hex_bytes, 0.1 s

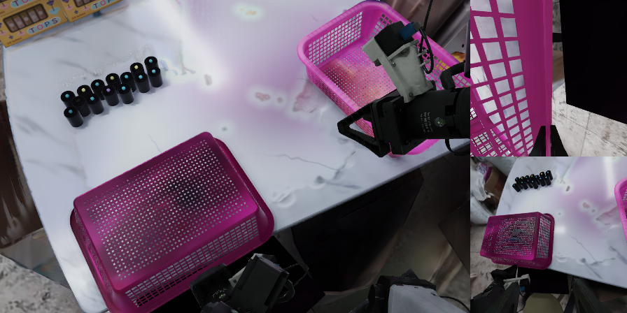R 168 505 310, -61 70 37, 74 34 58, 56. L -52 804 152, -35 78 52, 41 62 -67, 6. Camera 818, 0 89 45, 100 0 0

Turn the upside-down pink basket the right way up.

8008008008008008006718088277F78147FE7F9FFF
